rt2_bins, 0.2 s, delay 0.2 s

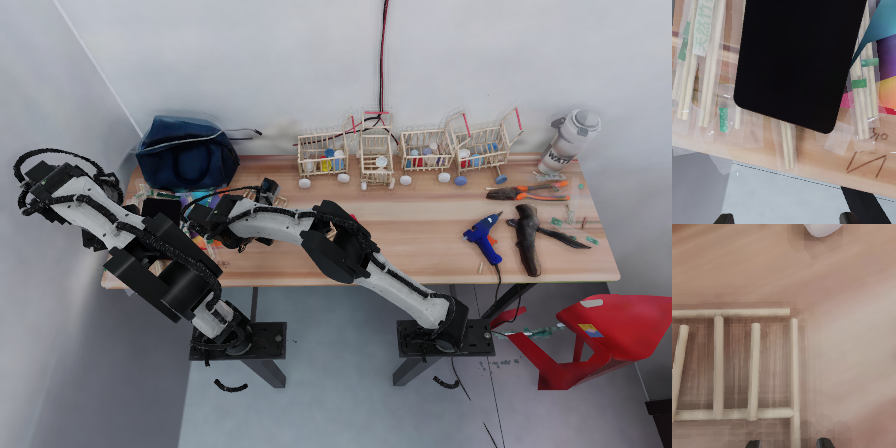R 295 174 24, 62 -29 -73, -44 -90 -1, 24. L 183 444 149, 18 4 -98, 26 -97 1, 47. Camera -193 18 894, 48 -1 -88, -1 -100 0

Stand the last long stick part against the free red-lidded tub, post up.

0 128 128 128 128 128 128 186 128 128 128 128 128 128 126
